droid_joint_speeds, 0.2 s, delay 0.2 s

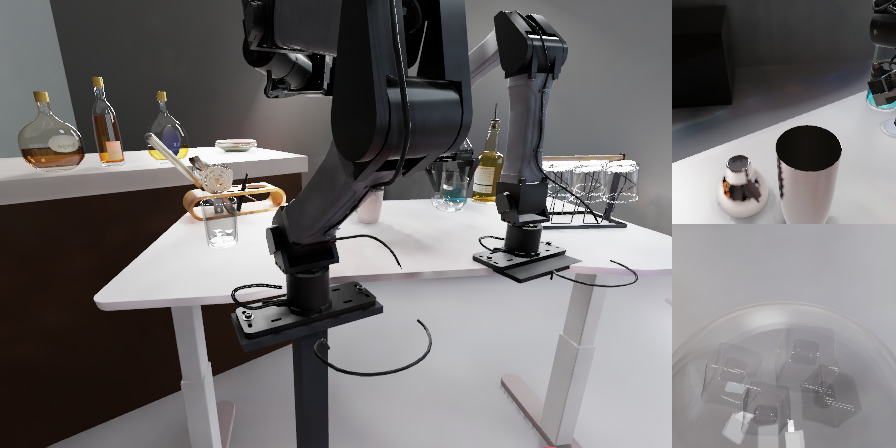R joints -8 94 73 -79 1 0, 240 -262 100, -20 2 -98, -13 -99 1, 84. L joints 2 36 49 -31 50 14, 215 113 325, 65 -74 -21, -75 -66 0, 92. Camera -427 393 276, 86 -42 -30, -44 -90 0

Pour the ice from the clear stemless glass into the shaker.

[0.26, -0.27, 0.24, 0.45, -0.02, -0.06, 0.54, 0.00, 0.00, 0.00, 0.00, 0.00, 0.00, 0.00]
